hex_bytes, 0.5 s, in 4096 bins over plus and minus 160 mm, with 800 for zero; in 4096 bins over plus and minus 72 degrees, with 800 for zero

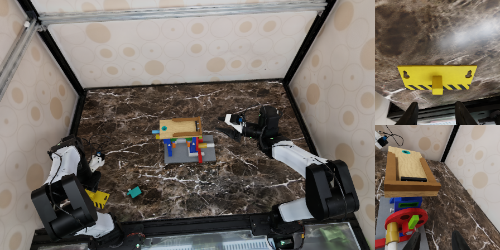R 128 730 474, -90 22 37, 29 -33 90, 34. L -384 859 261, -7 97 -22, 96 1 -28, 43. Camera 927, 0 84 54, 100 0 0

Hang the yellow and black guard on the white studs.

7A46383F670067C9BAA137FC8077FB8047FC80888C
